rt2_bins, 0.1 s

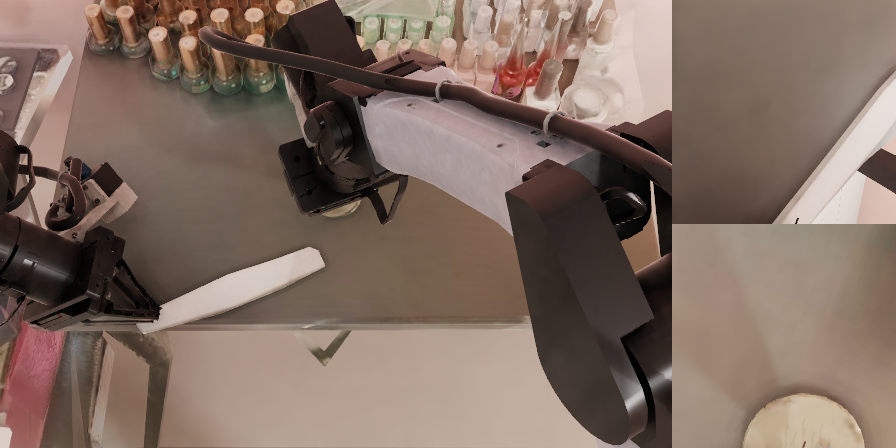R 411 2 26, 31 13 -94, 40 -92 0, 7. L 280 169 15, -5 -68 -74, -1 -74 68, 2. Camera 3 3 703, 47 -1 -88, 1 -100 2

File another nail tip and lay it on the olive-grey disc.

0 128 128 128 128 128 128 255 128 128 128 128 128 128 247
